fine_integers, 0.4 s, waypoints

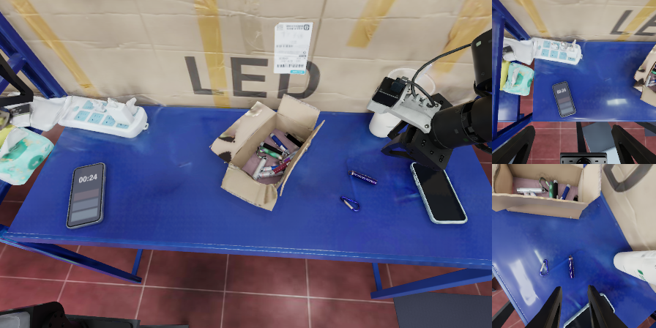R 339 -237 169, 37 33 -87, 86 -48 18, 32. L 281 354 322, 49 -1 -87, 0 -100 1, 92. Camera 49 -2 548, 52 5 -85, 6 -100 -3
33898,-23726,16888,-25123,-15492,-7778,3177,28111,35400,32206,30275,40,7962,9200

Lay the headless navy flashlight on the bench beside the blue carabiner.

done
